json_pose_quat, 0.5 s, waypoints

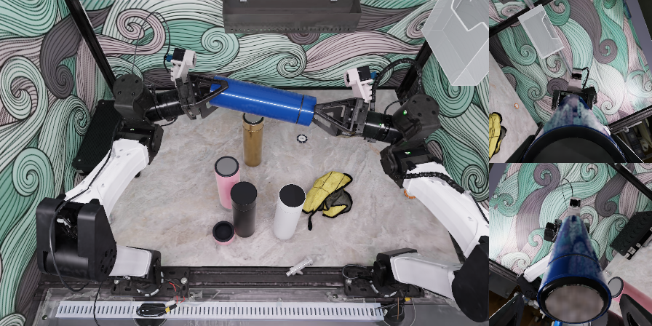R 261 -98 386, 20 97 10, 57 -3 -82, 88. L 308 101 403, 21 -97 11, -46 0 89, 65. Camera -176 46 858, 55 1 -83, 1 -100 -1
{"right": {"position": [0.261, -0.098, 0.386], "rotation": [0.683, -0.658, -0.130, -0.289], "gripper": 0.088}, "left": {"position": [0.308, 0.101, 0.403], "rotation": [0.702, 0.662, -0.087, 0.247], "gripper": 0.065}}

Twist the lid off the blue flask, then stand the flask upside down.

{"right": {"position": [0.270, -0.077, 0.387], "rotation": [0.675, -0.663, -0.129, -0.296], "gripper": 0.081}, "left": {"position": [0.307, 0.102, 0.403], "rotation": [0.702, 0.663, -0.088, 0.246], "gripper": 0.047}}
